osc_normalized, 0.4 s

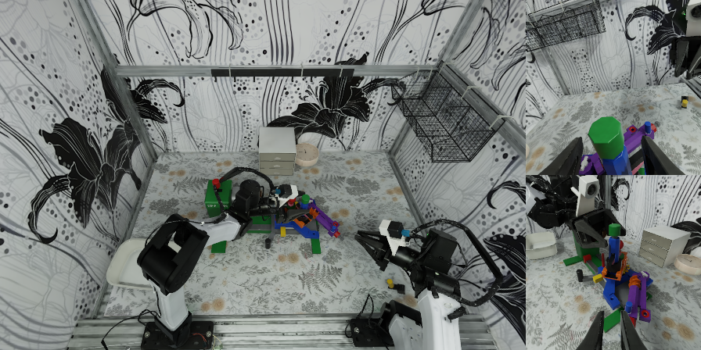R 203 -225 214, 60 78 -16, 79 -61 1, 18. L 320 -71 218, 14 -99 -7, -97 -12 -19, 54. Camera -125 60 884, 64 -1 -77, -1 -100 0

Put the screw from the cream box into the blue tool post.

[0.000, 0.000, 0.000, 0.000, 0.000, 0.000, 0.65, 0.012, 0.007, 0.012, 0.034, 0.026, 0.121, -0.13]
